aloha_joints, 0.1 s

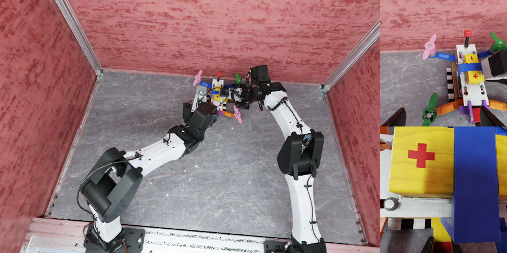R joints 14 151 139 -47 -28 -76, 582 -86 62, 33 55 -76, 92 0 40, 18. L joints -38 110 73 9 -30 -17, 475 43 164, 91 -6 -41, -6 -100 2, 76. Camera 25 54 827, 47 3 -88, 8 -100 1
[-0.659, 1.922, 1.275, 0.156, -0.528, -0.302, 0.79, 0.238, 2.642, 2.420, -0.813, -0.483, -1.328, 0.19]

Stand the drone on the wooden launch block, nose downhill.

[-0.659, 1.922, 1.275, 0.156, -0.528, -0.302, 0.79, 0.237, 2.637, 2.411, -0.811, -0.488, -1.328, 0.05]
